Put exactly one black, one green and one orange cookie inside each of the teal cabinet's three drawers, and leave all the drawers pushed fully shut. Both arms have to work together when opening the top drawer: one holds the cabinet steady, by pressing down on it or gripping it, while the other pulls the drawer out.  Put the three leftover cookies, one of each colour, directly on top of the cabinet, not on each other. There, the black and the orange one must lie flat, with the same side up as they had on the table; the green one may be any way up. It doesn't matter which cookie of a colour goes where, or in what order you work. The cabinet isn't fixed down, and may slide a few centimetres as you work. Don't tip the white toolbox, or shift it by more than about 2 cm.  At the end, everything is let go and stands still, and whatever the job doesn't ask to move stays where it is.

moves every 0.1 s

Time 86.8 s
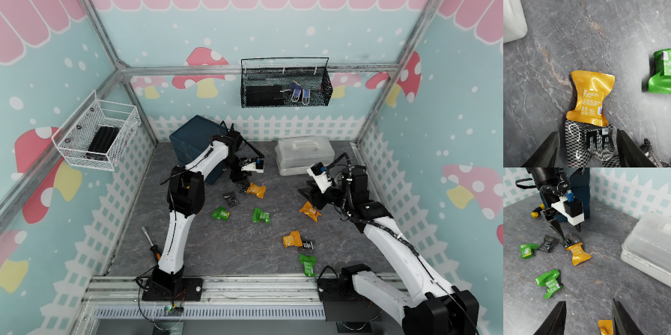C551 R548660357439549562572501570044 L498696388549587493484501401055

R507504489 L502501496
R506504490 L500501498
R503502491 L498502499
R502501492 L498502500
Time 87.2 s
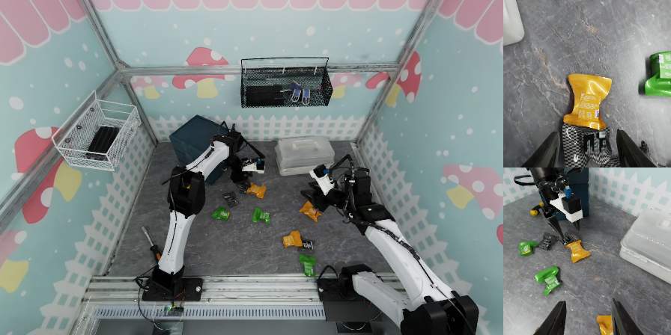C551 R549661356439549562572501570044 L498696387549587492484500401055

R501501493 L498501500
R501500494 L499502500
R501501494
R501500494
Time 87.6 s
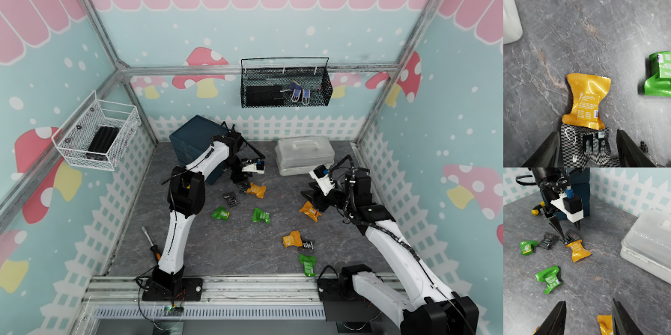C551 R550661356438549562571501570044 L498696387549587491484499401055

R501500495
R500500497
hold
hold
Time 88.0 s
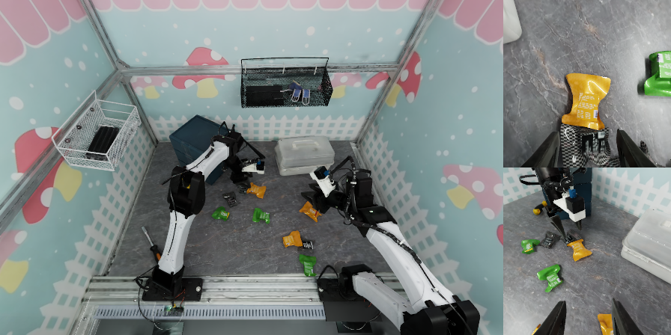C551 R550661355438548562571500571044 L498696387549587491484499401055

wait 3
L504510500500504502500
L508520499501508503500
L511529499501510504500
L513534499501512505500
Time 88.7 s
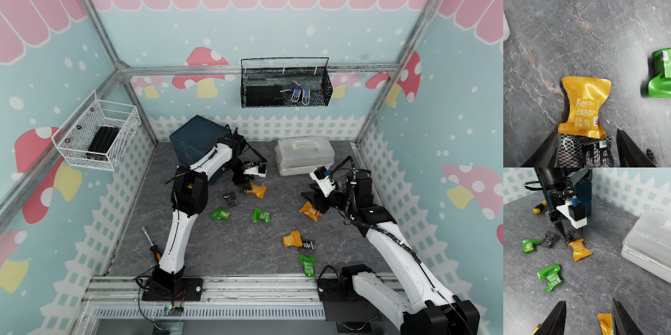C551 R550661355438548562571500571044 L500702386547587488478498402055

L511531501502509504500
L508526503503506503500
L505522502503503502500
L504524502503502502500
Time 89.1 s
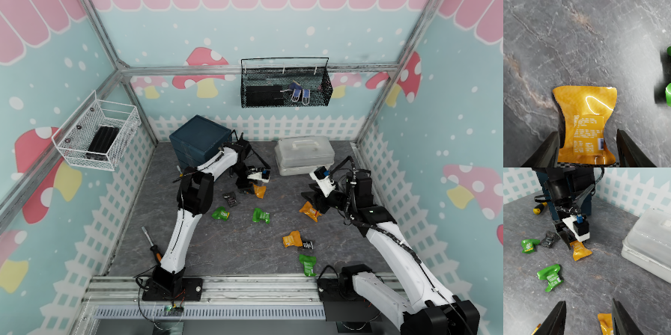C551 R550661355438548562571500571044 L503709386545588486473499404055

L502520501
L501514502
L500509502
L499508501
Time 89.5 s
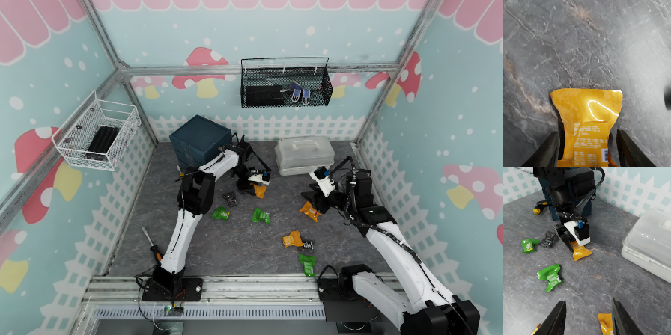C551 R550661355438548562571500571044 L504711386545589488472500404055

L499508500500501502495
L499507499499501502495
L499507499
L499505499
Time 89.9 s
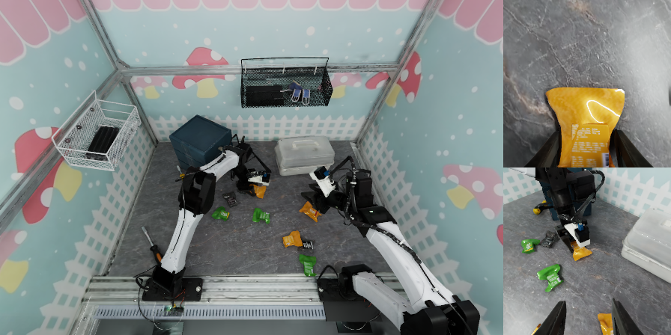C551 R550661355438548562571500571044 L504713386544589487472499404051

hold
hold
L500499500500500500491
L500499500500500500491
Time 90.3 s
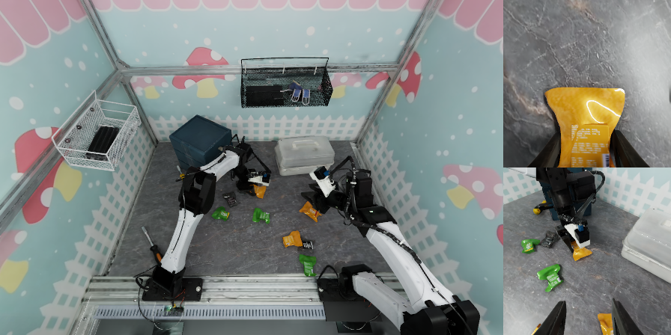C551 R550661355438548562571500571044 L504714386543589487472499404045

L500499500500500500495
hold
hold
hold
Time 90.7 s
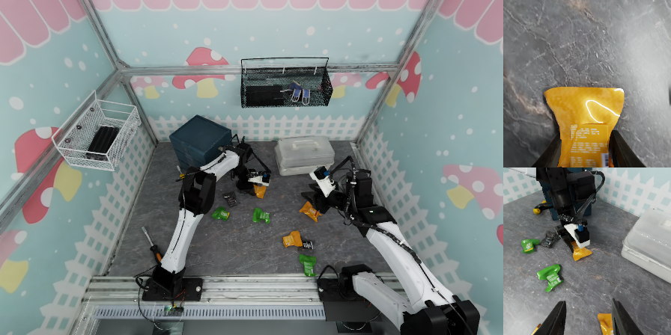C551 R550661355438548562571500571044 L504714386543589486472499404043

L501499501500500499460
L501499501500500499460
L501499500500500500471
L500499500500500500471
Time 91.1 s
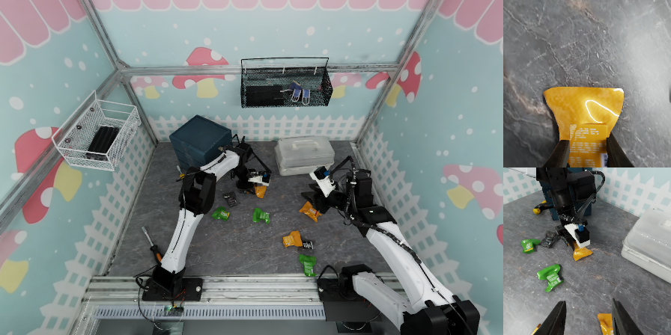C551 R550661355438548562571500571044 L504714386543589487471499404030

L500499500500500500471
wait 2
L498486501
L495473502
L493460503
L490455501
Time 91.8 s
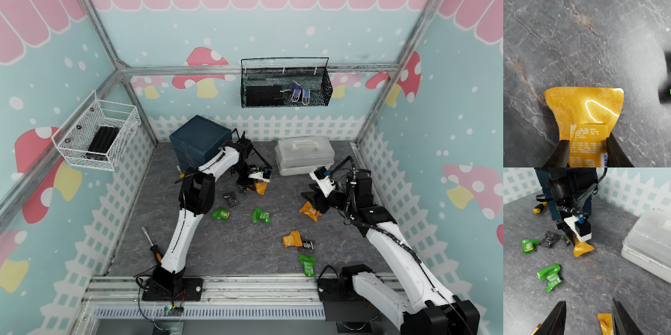C551 R550661355438548562571500571044 L504706388544589488470501404030

L490468497
L489483495
L490495494497499501490
L492496496
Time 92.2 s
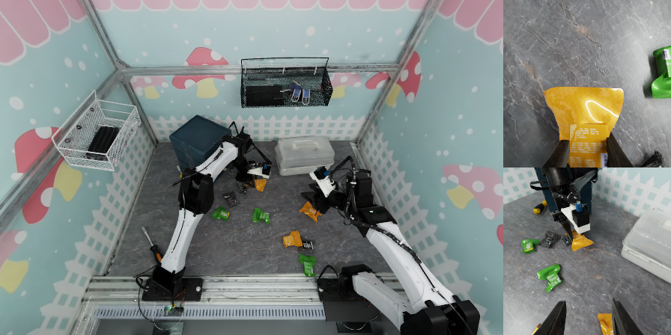C551 R550661355438548562571500571044 L503700387543589487470500405030

L494496498
L494496499
L496494500
L498492501
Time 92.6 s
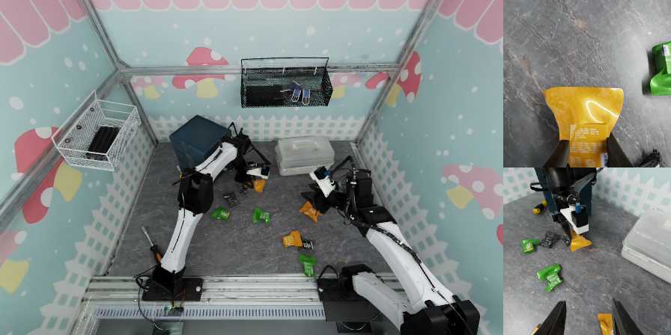C551 R550661355438548562571500571044 L502702387542589485471498404030

L500492500
L501492500
L501493500
L501495501
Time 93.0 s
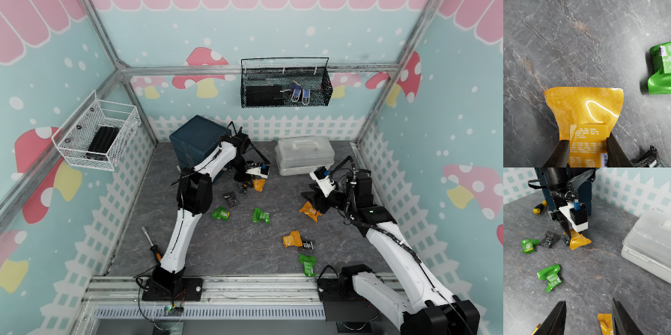C551 R550661355438548562571500571044 L501700387543589486471499404030

hold
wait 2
L491487503499492499490
L482474506499483498490
L474461508499476497490
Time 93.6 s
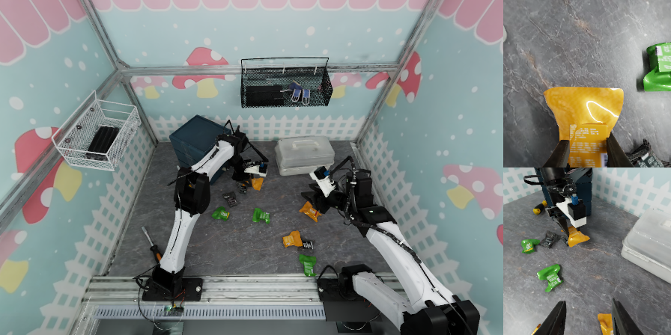C551 R550661355438548562571500571044 L498696387544589488478498402030

L471453512501472495490
L473453514501471495490
L475458513500471495490
L476463512499471495490
